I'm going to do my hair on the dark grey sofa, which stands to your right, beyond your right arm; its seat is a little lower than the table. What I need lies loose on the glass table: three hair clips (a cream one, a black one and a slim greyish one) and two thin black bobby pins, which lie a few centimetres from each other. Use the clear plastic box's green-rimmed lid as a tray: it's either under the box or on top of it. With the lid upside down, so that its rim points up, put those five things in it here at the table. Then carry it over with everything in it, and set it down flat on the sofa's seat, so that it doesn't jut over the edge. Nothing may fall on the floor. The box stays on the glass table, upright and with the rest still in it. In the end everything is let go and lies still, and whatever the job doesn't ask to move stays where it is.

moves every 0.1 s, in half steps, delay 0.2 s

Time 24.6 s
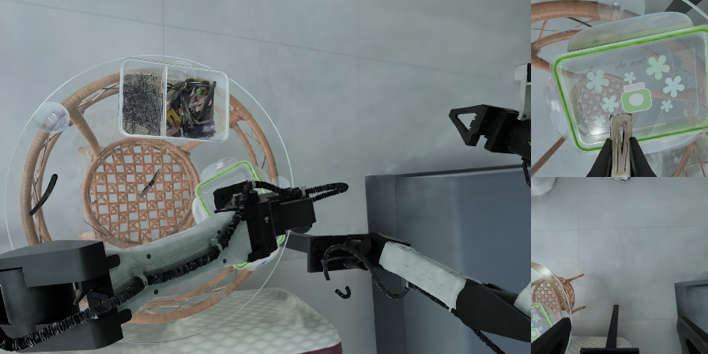C564 R663622284500588547600501500094 L580685240528596505530496405016

L523536485505488510490
L504536492505492510490
L502530496504494506490
L500518500506494502490
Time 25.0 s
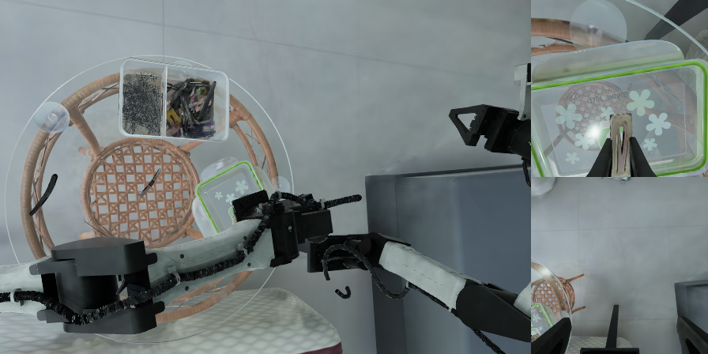C564 R663622284500588547600501500094 L586693237525597505534496406016

L500510500506494502490
L500508500506496500490
L502502500506496500490
L502502500506496500490
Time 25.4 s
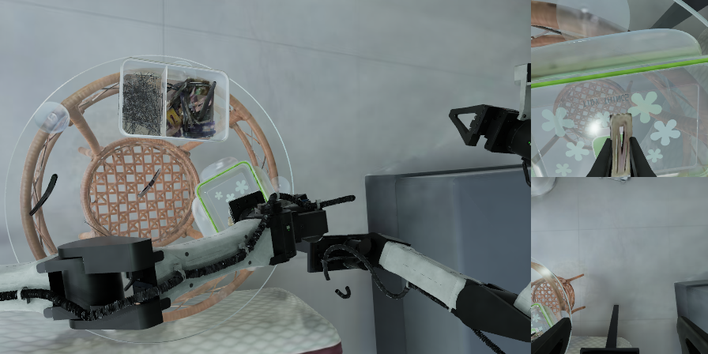C564 R663622284500588547600501500094 L585696237523597505534497406016

L500500500506496502490
L500500500506496502490
L500500500506496502519
L500500500506496502519
L500500500506496502516
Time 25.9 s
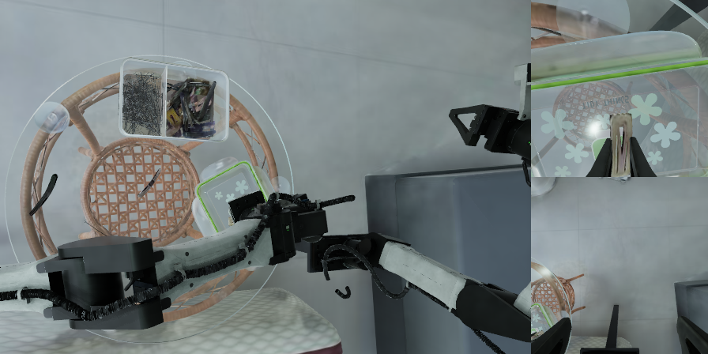C564 R663622284500588547600501500094 L585696238523597505534497406017

hold
hold
hold
L500476500500496500500
